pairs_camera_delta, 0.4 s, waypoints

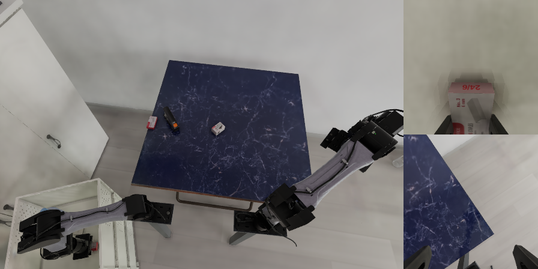R 461 54 722, 30 16 94, 74 58 -33, 92. L -554 557 1088, -1 50 86, -16 -85 49, 38. Camera 947, 2 -51 -86

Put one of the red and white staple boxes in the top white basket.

R: position x=-1 y=-1 z=+0 rotation rx=+0.0 ry=+0.2 rz=+0.1 | L: rotation rx=-0.5 ry=+0.2 rz=+0.2 grip=+37
